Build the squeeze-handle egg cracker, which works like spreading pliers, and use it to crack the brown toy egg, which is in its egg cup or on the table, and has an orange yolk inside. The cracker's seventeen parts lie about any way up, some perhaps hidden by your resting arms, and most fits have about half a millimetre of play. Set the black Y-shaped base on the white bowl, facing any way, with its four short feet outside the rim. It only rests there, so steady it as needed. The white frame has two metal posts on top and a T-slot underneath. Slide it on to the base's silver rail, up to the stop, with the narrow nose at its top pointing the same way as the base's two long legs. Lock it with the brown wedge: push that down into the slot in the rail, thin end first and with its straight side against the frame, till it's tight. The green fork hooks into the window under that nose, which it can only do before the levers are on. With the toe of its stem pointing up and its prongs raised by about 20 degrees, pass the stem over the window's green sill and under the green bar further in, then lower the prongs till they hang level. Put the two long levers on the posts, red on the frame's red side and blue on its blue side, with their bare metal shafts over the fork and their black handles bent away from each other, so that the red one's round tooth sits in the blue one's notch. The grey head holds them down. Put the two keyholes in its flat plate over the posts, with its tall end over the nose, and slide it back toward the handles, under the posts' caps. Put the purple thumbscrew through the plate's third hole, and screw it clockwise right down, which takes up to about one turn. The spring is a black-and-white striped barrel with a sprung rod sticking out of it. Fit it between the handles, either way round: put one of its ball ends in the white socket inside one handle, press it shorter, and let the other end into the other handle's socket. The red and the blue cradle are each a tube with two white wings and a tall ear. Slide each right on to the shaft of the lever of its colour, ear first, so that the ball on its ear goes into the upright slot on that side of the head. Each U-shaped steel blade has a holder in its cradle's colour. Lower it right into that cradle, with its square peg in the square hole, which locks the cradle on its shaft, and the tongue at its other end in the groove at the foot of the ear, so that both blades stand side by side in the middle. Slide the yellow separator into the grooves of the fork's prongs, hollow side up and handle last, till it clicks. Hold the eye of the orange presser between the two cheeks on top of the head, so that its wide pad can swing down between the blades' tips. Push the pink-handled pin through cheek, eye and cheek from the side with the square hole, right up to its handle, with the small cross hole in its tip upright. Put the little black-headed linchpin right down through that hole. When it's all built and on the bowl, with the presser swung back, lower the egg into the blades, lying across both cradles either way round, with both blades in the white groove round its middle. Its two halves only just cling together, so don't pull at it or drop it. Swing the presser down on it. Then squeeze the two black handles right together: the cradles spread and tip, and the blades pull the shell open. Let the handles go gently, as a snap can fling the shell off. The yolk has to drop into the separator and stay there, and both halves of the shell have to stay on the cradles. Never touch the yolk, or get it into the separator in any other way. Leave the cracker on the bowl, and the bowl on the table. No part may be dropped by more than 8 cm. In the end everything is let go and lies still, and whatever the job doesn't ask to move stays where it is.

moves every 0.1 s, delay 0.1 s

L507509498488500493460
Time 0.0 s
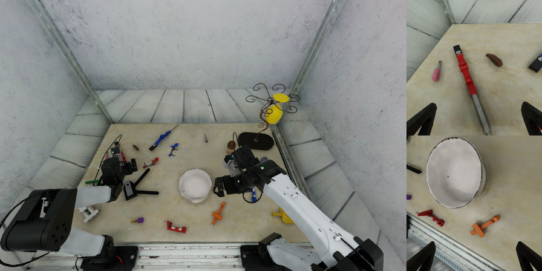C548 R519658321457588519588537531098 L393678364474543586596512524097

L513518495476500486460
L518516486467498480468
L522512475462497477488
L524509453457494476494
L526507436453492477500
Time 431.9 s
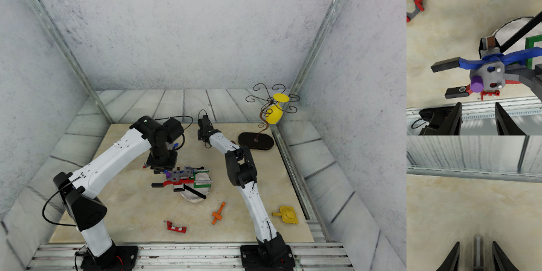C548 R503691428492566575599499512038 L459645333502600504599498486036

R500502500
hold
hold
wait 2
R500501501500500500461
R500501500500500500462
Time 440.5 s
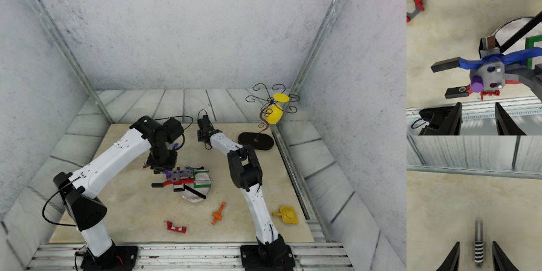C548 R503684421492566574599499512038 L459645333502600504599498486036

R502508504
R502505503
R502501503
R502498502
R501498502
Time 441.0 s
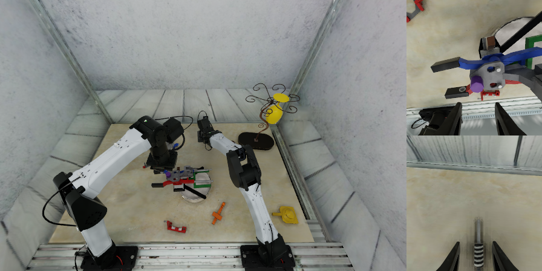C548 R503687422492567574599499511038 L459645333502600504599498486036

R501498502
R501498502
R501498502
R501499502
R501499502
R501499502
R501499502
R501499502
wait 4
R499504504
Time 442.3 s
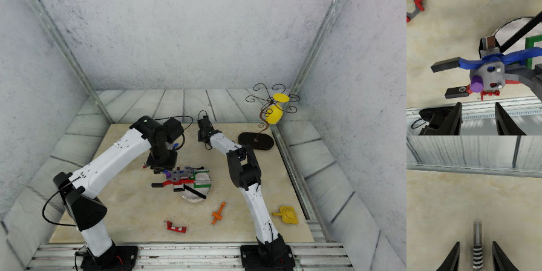C548 R503686422493567574599499511038 L459645333502600504599498486036

R499507508
R500510509
R501512507
R501509503
R499506503
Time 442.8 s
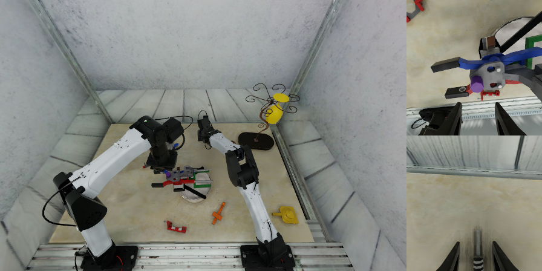C548 R503689426493566575599499510038 L459645333502600504599498486036

R499505503
R499506504
R500509504
R500509501
R500507499
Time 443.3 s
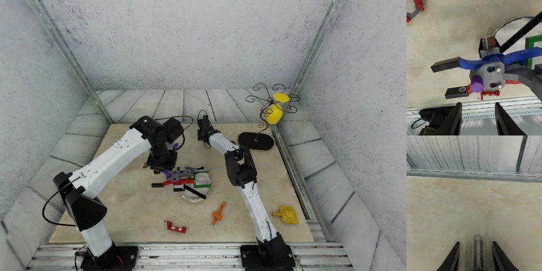C548 R503690428493565576599499510038 L459645333502600504599498486036

R499504497
R499502497
R499502498
R499502497
R499502497
R499502497
R499502497
R499502497
R499502498
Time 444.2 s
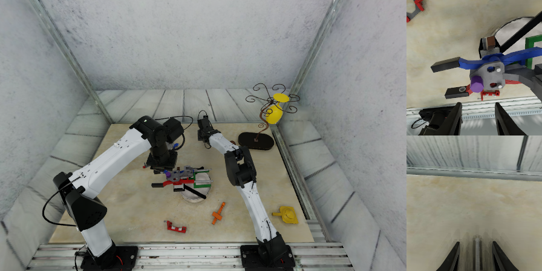C548 R503691428493566575599499510038 L459645333502600504599498486036

R499502498
R499501498
R498501499
R498501499
R498501499
hold
R498500499
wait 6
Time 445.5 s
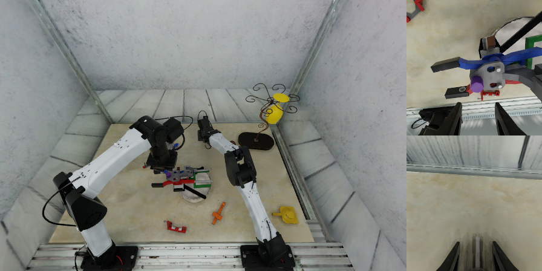C548 R503692428493567574599498511038 L459645333502600504599498486036

hold
hold
R500500500500500500461
R500500500500500500461
R500500500500500500484
hold
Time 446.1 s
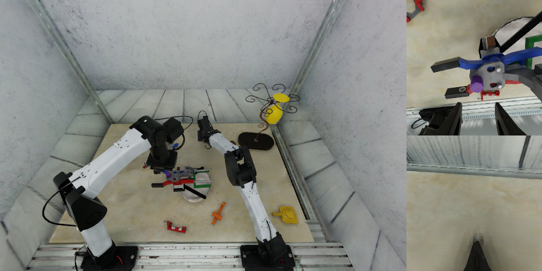C548 R503692428493567574599498511000 L459645333502600504599498486036

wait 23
R500500500500500500539
R500500500500500500539
R501491491500500500524
R501483482
R502473475
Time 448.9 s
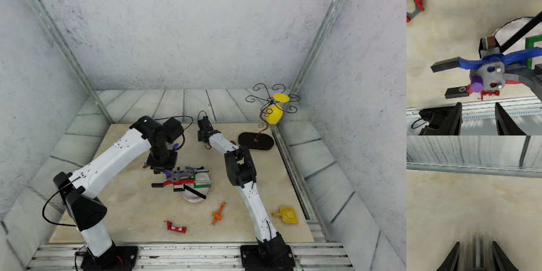C548 R503694427493568573599498511038 L459645333502600504599498486036

R502454476503501502500
R499446477505501502500
R497443478506501503500
R497454486506501503500
R499467493505502502500
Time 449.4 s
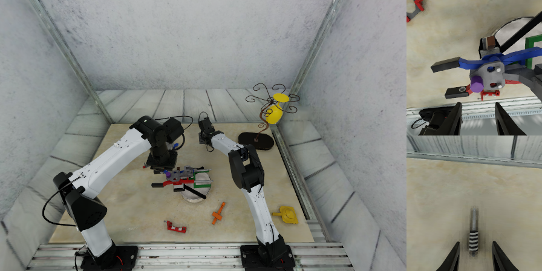C548 R505685417493570571599497512038 L459645333502600504599498486036

R501480498504502501500
R502487498503502501500
R502487498502502501500
R501485499503502501500
R501484499503502501500
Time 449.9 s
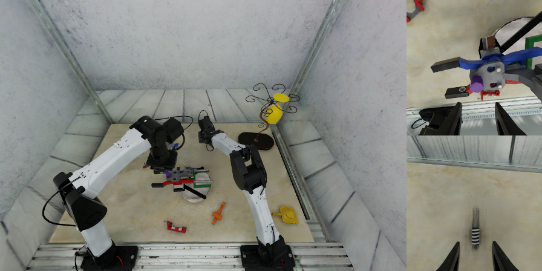C548 R504682416492569572599498513038 L459645333502600504599498486036

R501484499503502501500
R501484499503502501500
R501484499503502501500
R501484499503502501500
R501485499503502502500
R500486500503502502500
R499489500502501501500
R499494501
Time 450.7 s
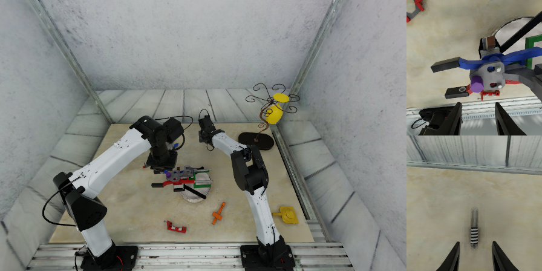C548 R505680415493568573599498511038 L459645333502600504599498486036

R499496501
R499496501
R499496501
R498496501
R499496501
R499496500
R499496501
R499496501
R499496501
R499496501
R498507511
R497515518
R497521522
R500537520
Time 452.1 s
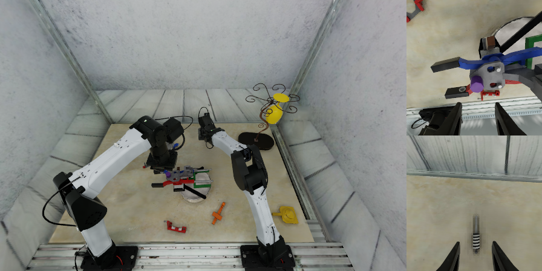C548 R504676418492565576599499511038 L459645333502600504599498486036

R501546516496500498500
R502543514496500498500
R503535513
R504528512
R505526510
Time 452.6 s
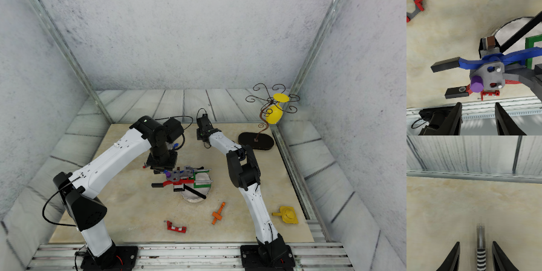C548 R502683424492565576599499511038 L459645333502600504599498486036

R505528509497499499500
R505532507496499498500
R504534507496499498500
R504533506496499498500
R504531504495499498500
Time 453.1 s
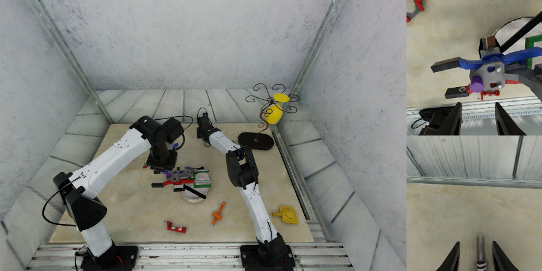C548 R502684427492563577600500510038 L459645333502600504599498486036

R504528502496499498500
R505526501496499498500
R505526500496499498500
R505526500496499498500
R505526500496499498500
R505526500496499498500
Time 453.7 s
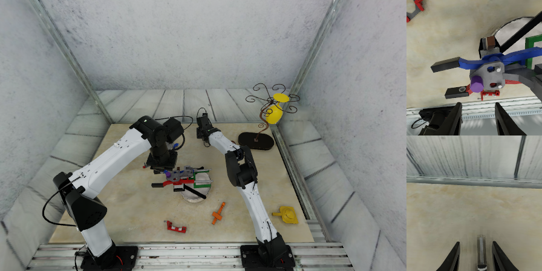C548 R502685428493564577600500510038 L459645333502600504599498486036

R505524500496499498500
R503517500497499499500
R500505501
R497497501
R496495501
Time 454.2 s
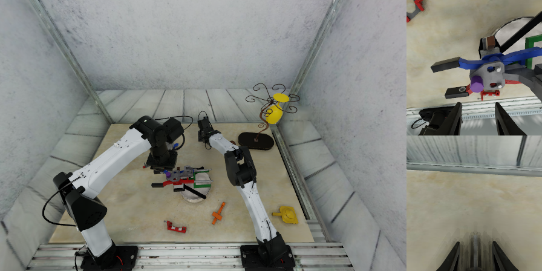C548 R504692428494567574600498510038 L459645333502600504599498486036

R497497500
R497498500
R497498500
R497498500
R497497500
R497497500
R497498500
R497497500
R497498500
R497497500
R498497500
R498497500
R497497500
R498498500500499501462
R498498500500499501461
R498497500500499501484
